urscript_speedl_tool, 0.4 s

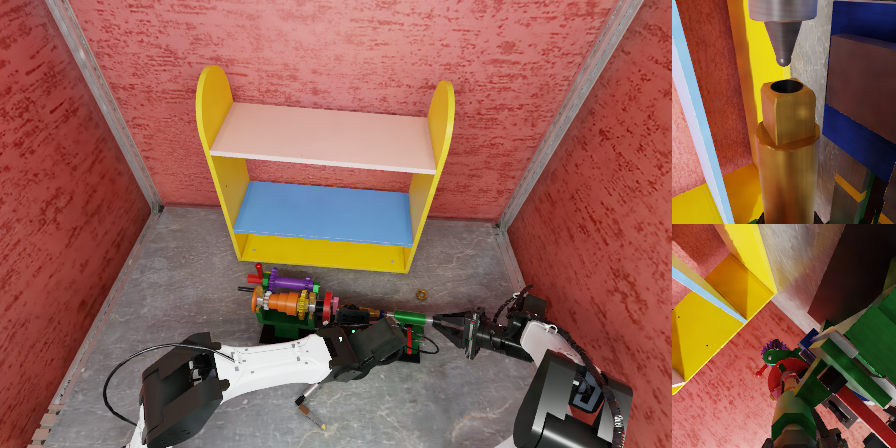R 257 742 362, -82 35 46, -9 71 -70, 21. L 53 742 386, 0 53 85, -6 85 -52, 18. Camera 882, 2 75 66, 100 -3 0

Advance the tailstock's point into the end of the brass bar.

speedl(in_tool([-0.013, 0.006, 0.012, -0.01, -0.01, 0.00]), a=5) # right
rq_move(255) # right
speedl(in_tool([0.000, -0.001, -0.001, 0.01, 0.00, 0.00]), a=5) # left
rq_move(255) # left
